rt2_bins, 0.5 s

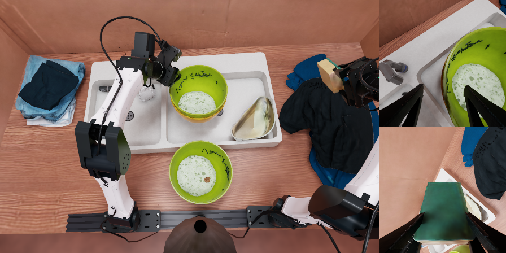R 343 -375 357, 70 16 -69, -56 -47 -68, 55. L 499 90 196, 44 -45 -78, -65 -76 7, 52. Camera 3 19 887, 38 2 -93, -3 -100 -4

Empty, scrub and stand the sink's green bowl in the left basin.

0 128 128 129 129 127 127 215 128 128 129 129 127 129 112
